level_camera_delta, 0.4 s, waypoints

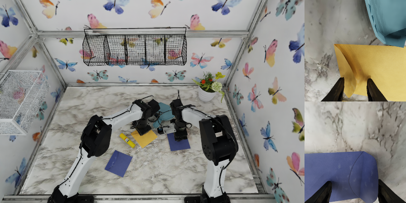R 139 858 473, -2 100 9, -16 -10 98, 67. L -67 858 491, -12 99 12, 59 17 -79, 33. Camera 876, 0 77 64, 100 0 0

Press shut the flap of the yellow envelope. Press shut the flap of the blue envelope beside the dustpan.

R505517483505499500469 L508522498478497480489
